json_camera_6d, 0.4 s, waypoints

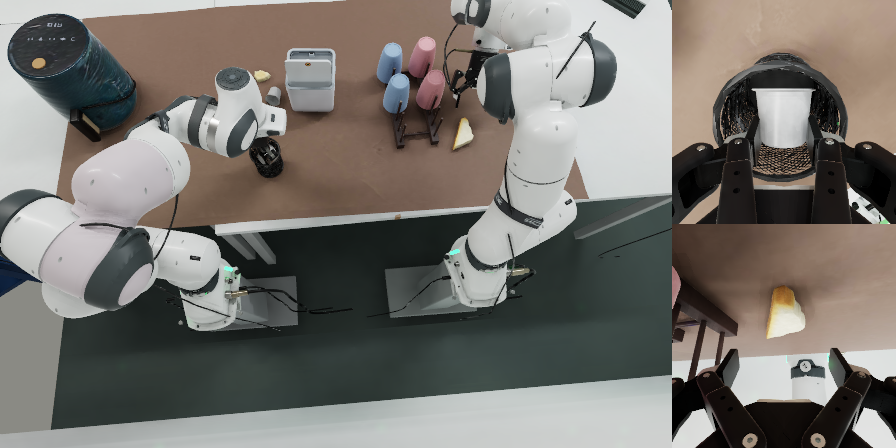R 404 -343 1166, -10 87 48, 99 14 -5, 87. L -209 -195 1121, 0 30 95, 69 69 -22, 38. Camera 1098, -1 -29 -96
{"right": {"position": [0.404, -0.343, 1.166], "rotation": [0.108, -0.467, 0.878, 0.989, 0.140, -0.047], "gripper": 0.087}, "left": {"position": [-0.209, -0.195, 1.121], "rotation": [0.725, -0.658, 0.203, 0.688, 0.692, -0.218], "gripper": 0.038}}

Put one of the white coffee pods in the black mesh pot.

{"right": {"position": [0.404, -0.343, 1.166], "rotation": [0.108, -0.467, 0.878, 0.989, 0.141, -0.047], "gripper": 0.088}, "left": {"position": [-0.210, -0.197, 1.120], "rotation": [0.723, -0.660, 0.203, 0.690, 0.690, -0.216], "gripper": 0.000}}
